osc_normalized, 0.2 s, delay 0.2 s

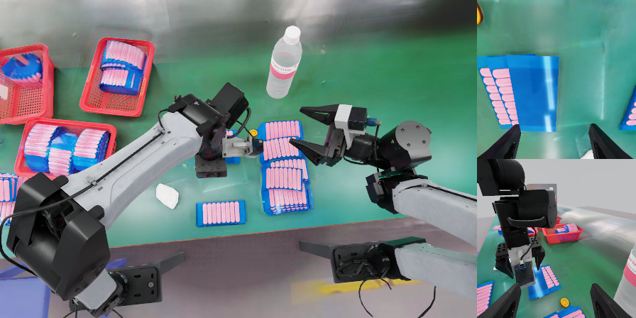R 294 -136 180, 44 90 -1, 90 -44 -2, 72. L 278 55 54, 1 -1 -100, -100 4 -1, 72. Camera 101 12 700, 25 -2 -97, -10 -100 0

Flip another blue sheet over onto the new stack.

[0.000, 0.000, 0.000, 0.000, 0.000, 0.000, -0.51, 0.026, 0.006, -0.038, 0.000, 0.007, -0.010, -0.53]
